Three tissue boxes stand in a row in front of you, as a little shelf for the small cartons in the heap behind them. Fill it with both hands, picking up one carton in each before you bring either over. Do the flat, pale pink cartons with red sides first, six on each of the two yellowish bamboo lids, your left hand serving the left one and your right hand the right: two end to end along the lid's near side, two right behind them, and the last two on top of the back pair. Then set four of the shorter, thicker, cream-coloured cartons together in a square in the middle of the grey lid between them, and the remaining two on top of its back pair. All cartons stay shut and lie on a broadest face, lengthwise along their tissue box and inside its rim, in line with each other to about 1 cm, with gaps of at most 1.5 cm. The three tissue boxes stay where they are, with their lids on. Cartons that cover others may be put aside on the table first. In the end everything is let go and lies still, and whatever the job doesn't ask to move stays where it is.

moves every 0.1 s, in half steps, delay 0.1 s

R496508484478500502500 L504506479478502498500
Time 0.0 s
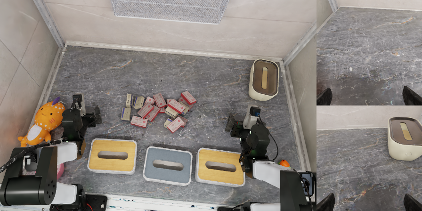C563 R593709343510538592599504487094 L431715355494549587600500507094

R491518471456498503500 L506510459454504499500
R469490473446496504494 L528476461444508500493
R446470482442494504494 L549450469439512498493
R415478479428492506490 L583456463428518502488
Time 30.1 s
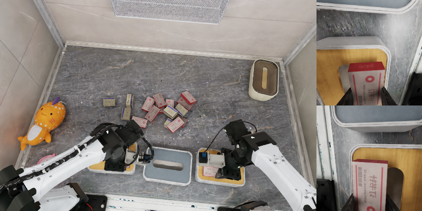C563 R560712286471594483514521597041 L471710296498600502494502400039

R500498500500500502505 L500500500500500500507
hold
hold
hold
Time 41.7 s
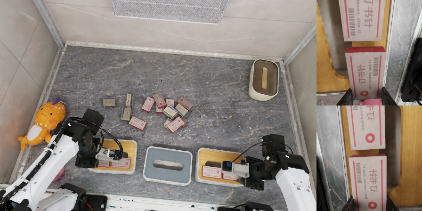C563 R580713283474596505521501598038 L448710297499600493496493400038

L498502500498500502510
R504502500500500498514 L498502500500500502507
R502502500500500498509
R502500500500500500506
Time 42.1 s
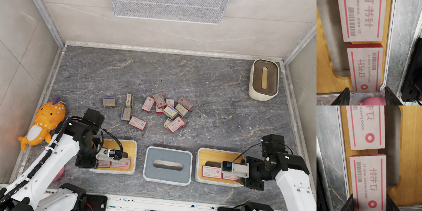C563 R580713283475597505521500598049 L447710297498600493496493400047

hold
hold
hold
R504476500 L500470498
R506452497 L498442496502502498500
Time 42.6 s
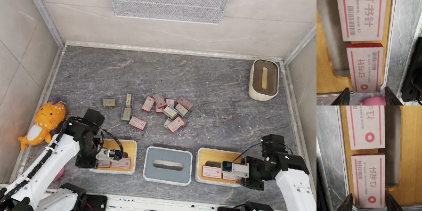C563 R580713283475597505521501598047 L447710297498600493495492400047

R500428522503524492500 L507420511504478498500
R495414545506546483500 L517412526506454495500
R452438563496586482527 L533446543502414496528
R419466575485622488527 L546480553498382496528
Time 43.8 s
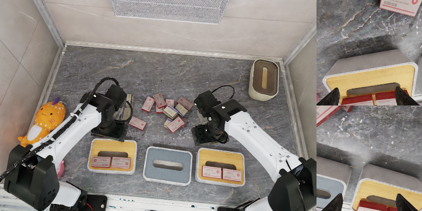C563 R546704319498600497600502495073 L467706321500600497600500497074

R364518623476670505500 L565520602508336501500
R384516597479640508500 L567522602506336503500
R432510545482594504500 L560522594504352504500
R476502501484554500500 L554518589504370504500
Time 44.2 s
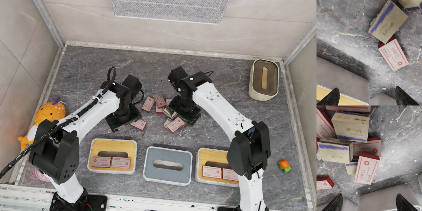C563 R526707339489599494573504432073 L478711336500600497575501566074

R496496484488528497500 L530510557504410504500
R499498490494514497500 L509502531502444504500
R498500496496508498500 L497496510502470504500
L495496509502484504500
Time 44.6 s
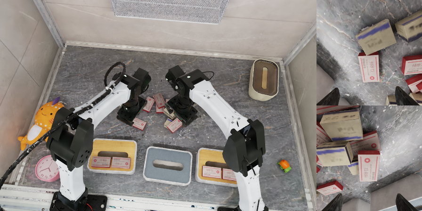C563 R526707337489599491564500424073 L482713342501600498548501588074

R496500500 L495496509502492504500
R496504500 L495496509502496504500
R498508500 L495496509
R500508500 L496498504
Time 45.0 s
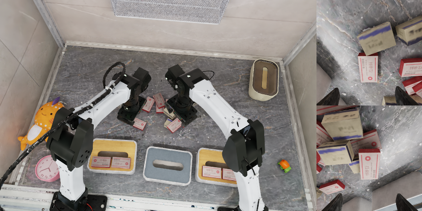C563 R526707337489599491563500423073 L482712343501600500544500590074

R500504500 L496502500
L496504496
L498504498
hold
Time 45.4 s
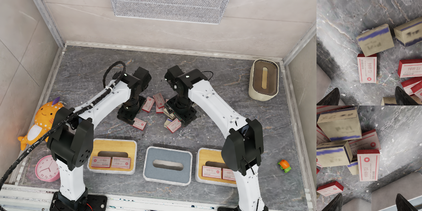C563 R526707337489599490563499423073 L482712343500600500544500590074

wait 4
R496508504506500497492 L504504502498500496491
R493516507512500495492 L506510503497502490491
R492536505513500489495 L508532501495502486494
R496552498514500484500 L510550499492502481500
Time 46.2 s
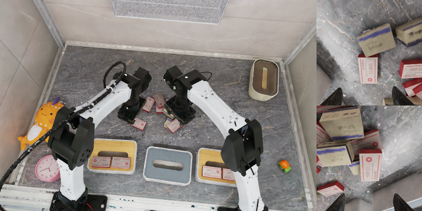C563 R524710336491599491565499424065 L482713343501600499545501589066

R502554502516502484500 L508566495490500481500
R505552506517502486500 L509570493490500481500
R506536515517504490500 L516558498494500483500
R504526520517504494500 L520544502498500484500
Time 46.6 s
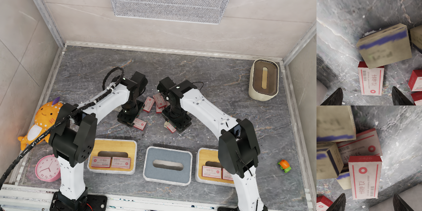C563 R524719334499600493565496424065 L482723341506600493544504590066

R504518518514504497500 L519530504501500488500
R505514512510504497500 L512522503501500490500
R505506510508504497500 L508516501499500492500
R507506507506502497500 L506514497499502494500
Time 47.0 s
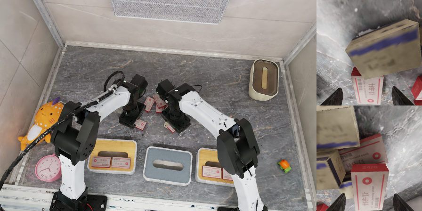C563 R524721335499600497565498424065 L483726342509599494544502590066

R507504505506502497500 L504512498
R508504503 L504510496
R508504501 L504508496
R508502501 L504508496
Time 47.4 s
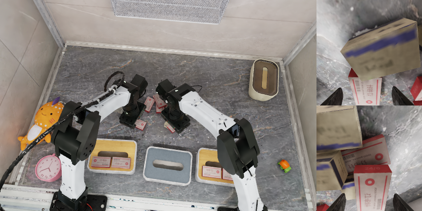C563 R524722336499600497565499424065 L484726343510599494545501589066

R506498503504502498486 L502508496498500496486
R502494504504502500486 L502506498498500498486
R500492504504500500463 L500504498500500498463
R500492502502500500470 L500500500500500498469
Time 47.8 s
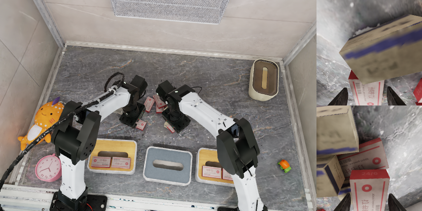C563 R525723336501600498564498423037 L484728342511599493545502589038

R505474493498500498484 L493480489496498502484
R508456485496500496484 L488462477490500505485
R509420491498478500484 L488430479492522505485
R506388501504458504490 L491398487496544502490
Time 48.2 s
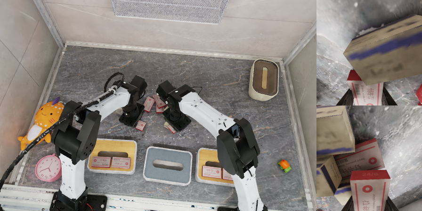C563 R526721335502600497565496424038 L483726340509599488547506588038

R528390495505416506490 L494390499504584496490
R554410478500384502490 L491396495506616495490
R577444464496360496490 L482416482506640497490
R588472461493348493490 L476426478506652499490
